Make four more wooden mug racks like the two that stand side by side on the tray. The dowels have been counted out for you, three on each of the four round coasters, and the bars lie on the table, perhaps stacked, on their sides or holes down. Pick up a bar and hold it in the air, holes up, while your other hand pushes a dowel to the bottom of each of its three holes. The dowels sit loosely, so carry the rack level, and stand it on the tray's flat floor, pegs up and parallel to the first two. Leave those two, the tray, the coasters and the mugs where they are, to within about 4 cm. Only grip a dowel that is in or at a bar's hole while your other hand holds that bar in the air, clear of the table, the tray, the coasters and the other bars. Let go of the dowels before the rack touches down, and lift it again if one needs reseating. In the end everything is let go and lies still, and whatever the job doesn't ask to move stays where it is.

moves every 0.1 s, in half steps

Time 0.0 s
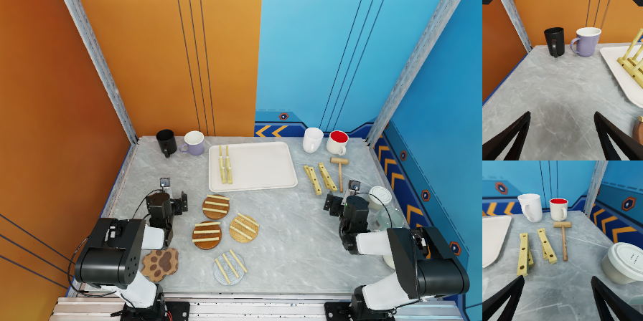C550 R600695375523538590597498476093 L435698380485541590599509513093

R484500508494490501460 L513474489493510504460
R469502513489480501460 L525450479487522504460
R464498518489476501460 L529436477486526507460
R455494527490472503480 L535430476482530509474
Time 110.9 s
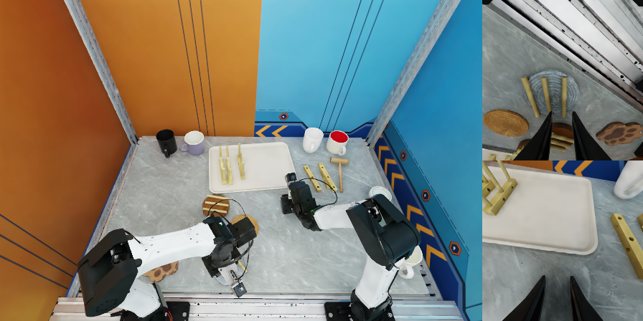C550 R553709383486565575598497521034 L489703312499600500416499445028

R539388543539494516500
R537386546541492515500
R539388547543490514500
R556390546542490512500
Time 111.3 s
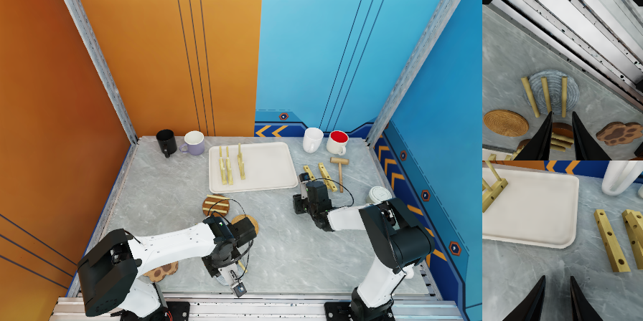C550 R563709383483565574598500522034 L489703312499600500416499445028

R544390547541492511500
R539390547543490510500
R543390546542488508500
R562394543542488508500
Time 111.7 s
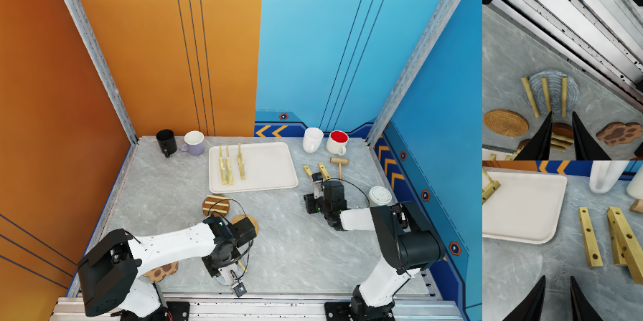C550 R574708383480564574597503523034 L489703312499600500416499445028

R550394546543492505500
R546402542542490504500
R548408538543488501500
R564410538542490499500
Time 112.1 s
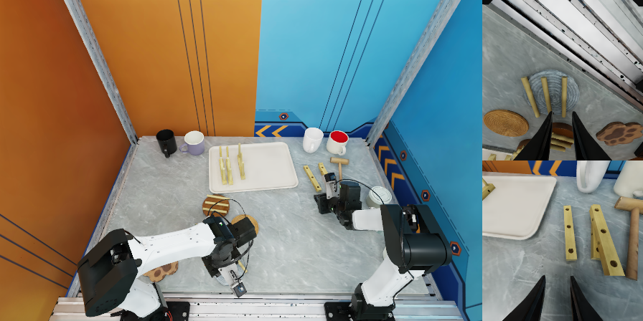C550 R582708383477563574597506524034 L489703312499600500416499445028

R556410541541494497500
R541414542540492495500
R531418540540492495500
R536422540539492494500
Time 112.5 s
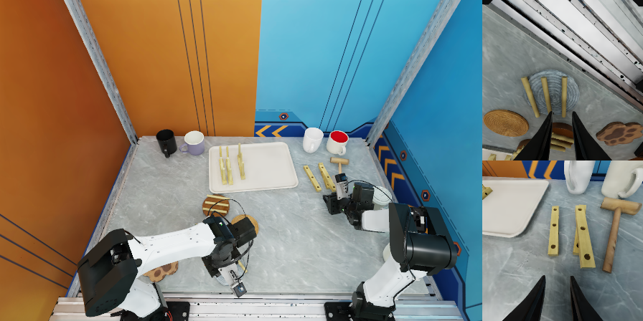C550 R592707383476561576597507525034 L489703312499600500416499445028

R539428538537496493500
R532432538535496494500
R526430538534496492500
R524430539534496492500
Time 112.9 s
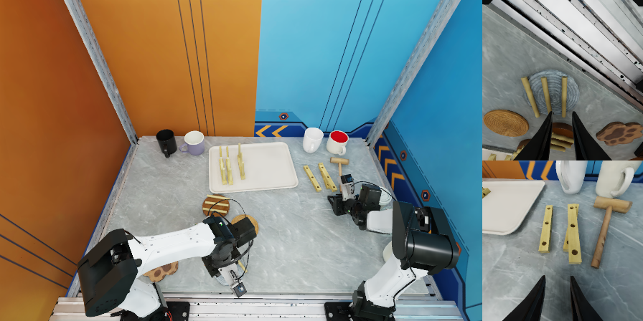C550 R596708382475560576596508525034 L489703312499600500416499445028

R524430539534496492500
R527432540534498492500
R527432540534498492500
R521428543533498490500
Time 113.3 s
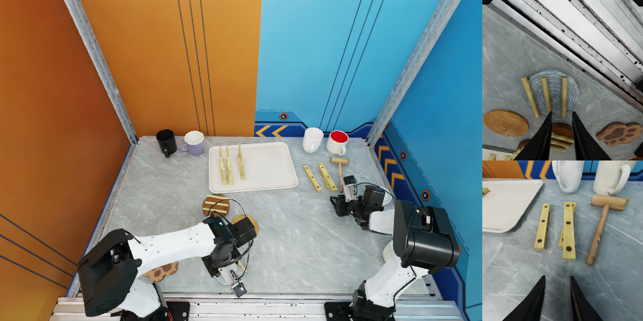C550 R598709382474560576596509526034 L489703312499600500416499445028

R517426543535498489500
R513426545535498489500
R513426545533498490500
R513426545533498490500
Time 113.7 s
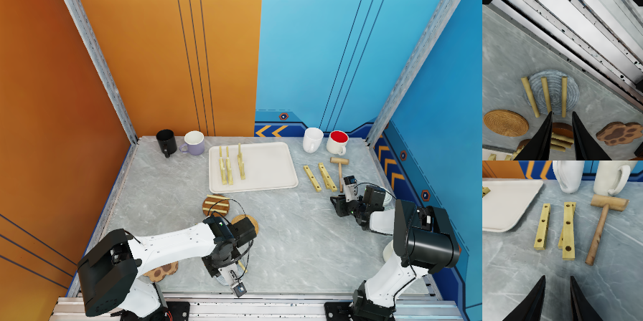C550 R598709382474559576596509527034 L489703312499600500416499445028

R515426544533500490500
R514428542531500491500
R513432538530500492500
R509442531524500495500
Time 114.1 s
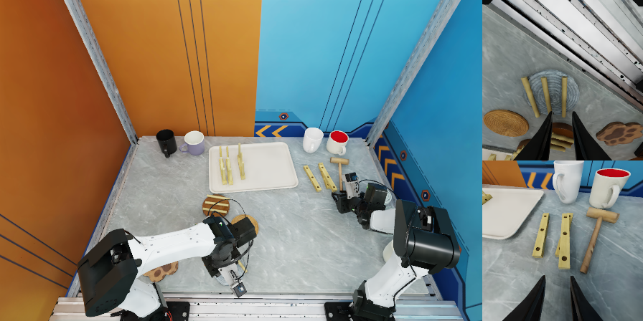C550 R599705384474555580596505527034 L489703312499600500416499445028

R505458520518500496500
R503476510510500497500
R502492504
hold
